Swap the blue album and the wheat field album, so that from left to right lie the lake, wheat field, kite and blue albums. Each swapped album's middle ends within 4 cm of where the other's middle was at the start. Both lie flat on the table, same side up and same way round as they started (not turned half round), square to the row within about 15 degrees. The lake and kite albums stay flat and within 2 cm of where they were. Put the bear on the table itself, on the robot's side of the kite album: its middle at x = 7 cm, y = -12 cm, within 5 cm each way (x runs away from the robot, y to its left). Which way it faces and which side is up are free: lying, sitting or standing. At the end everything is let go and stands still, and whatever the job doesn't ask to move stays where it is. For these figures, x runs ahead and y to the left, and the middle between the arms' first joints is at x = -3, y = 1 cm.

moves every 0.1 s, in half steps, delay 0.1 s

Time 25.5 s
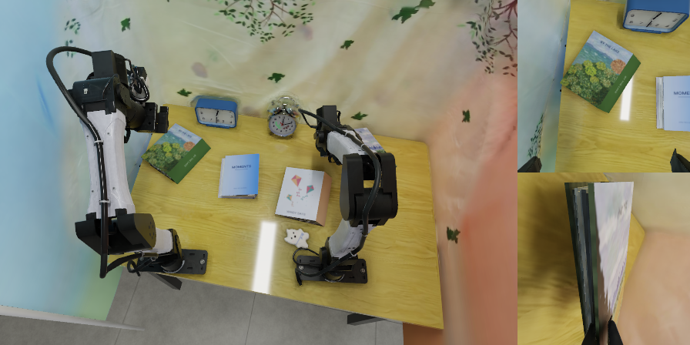C561 R582714387573563527557423527006 L430664375502590544600500496092

R487536487491496505494
R491530491493498505494
R494520495496498504494
R494516495
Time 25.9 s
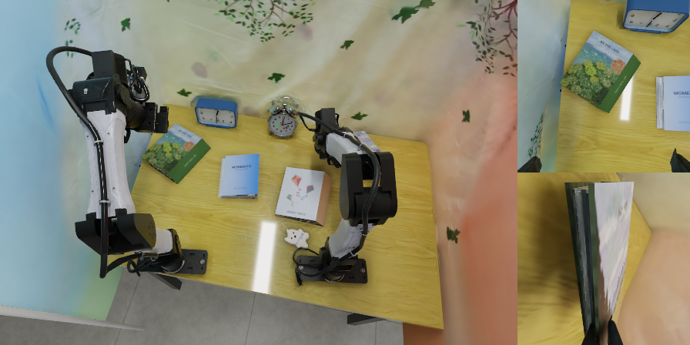C561 R581716386572564527558424529006 L430664375502590544600500496092

R494516495496498504494
R496514496496498504494
R496514496494498503494
R496512496494498503494
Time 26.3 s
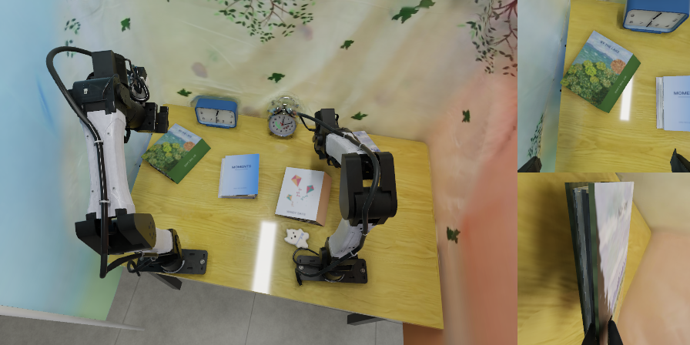C561 R581716386572564527558423528006 L430664375502590544600500496092

R496512496494498503494
R496512496494498503494
R498510496494498501494
R496524496496498502523
R496540496496498502523
R492554495498498502516
R492538503508502499500
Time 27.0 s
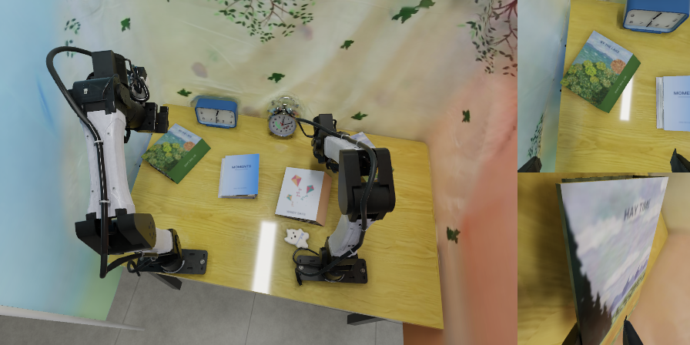C561 R579726384569568523559428536028 L430664375502590544600500496092

R491528505511502495500
R493526505513504495500
R495516506513506495500
R497508508515508495500
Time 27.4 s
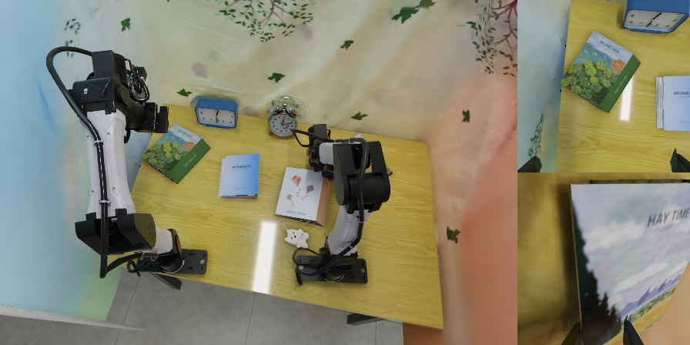C561 R577735383568569524559429538029 L430664375502590544600500496092

R483486504515508495500
R466480497514508497500
R458454494512506499500
R458428498514508501500
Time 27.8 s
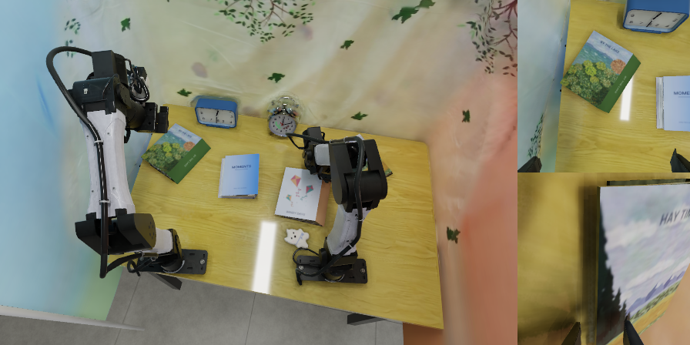C561 R574734381570567523557427538028 L430664375502590544600500496092

R471418511522508504500
R455408532533518513500
R442404536534526519500
R440414540538528520500
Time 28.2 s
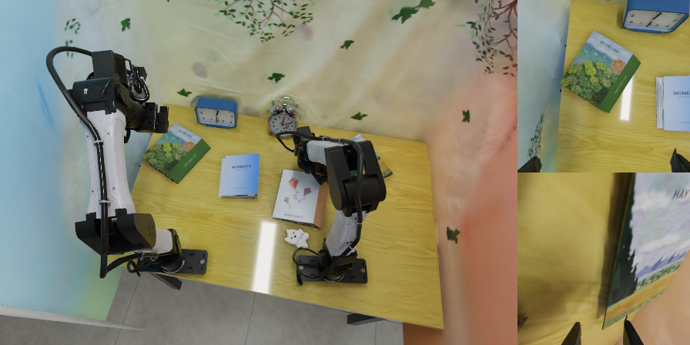C561 R567727376570570515560432542028 L430664375502590544600500496092

R432428539540534526494 L512516497497502492500
R425438531533540529494 L526532497492504483500
R439452532532534525500 L529532495492504483500
R433464531531536527500 L541540496490506475492
